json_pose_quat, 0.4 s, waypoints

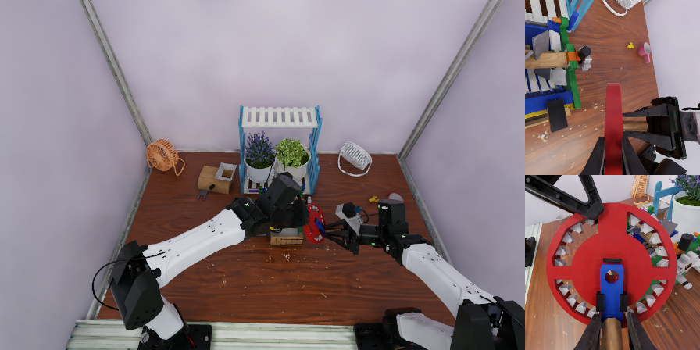R 255 -141 161, 29 88 -38, 92 -36 -12, 26. L 274 -61 228, 40 -63 -67, -21 -77 60, 15. Camera -115 58 882, 64 0 -77, 0 -100 0
{"right": {"position": [0.255, -0.141, 0.161], "rotation": [0.356, -0.704, -0.439, -0.430], "gripper": 0.026}, "left": {"position": [0.274, -0.061, 0.228], "rotation": [0.337, 0.912, -0.029, 0.231], "gripper": 0.015}}

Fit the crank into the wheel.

{"right": {"position": [0.252, -0.143, 0.156], "rotation": [0.361, -0.710, -0.434, -0.421], "gripper": 0.025}, "left": {"position": [0.275, -0.059, 0.225], "rotation": [0.333, 0.914, -0.025, 0.229], "gripper": 0.000}}
